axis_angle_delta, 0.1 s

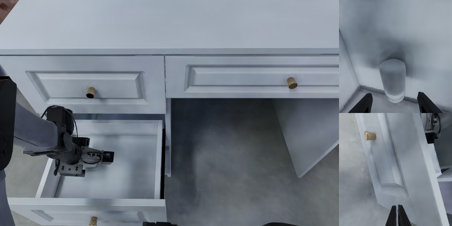R 169 70 -275, 64 41 -65, 76 -26 59, 4. L 381 294 -365, 29 2 -96, -96 3 -29, 65. Camera 48 14 321, 60 1 -80, 1 -100 0

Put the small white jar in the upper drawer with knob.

right position: 0.0 0.0 0.0; gripper: 0.3
left position: 0.8 0.1 -1.3; rotation: -0.16 0.17 0.97 2.7; gripper: 6.4
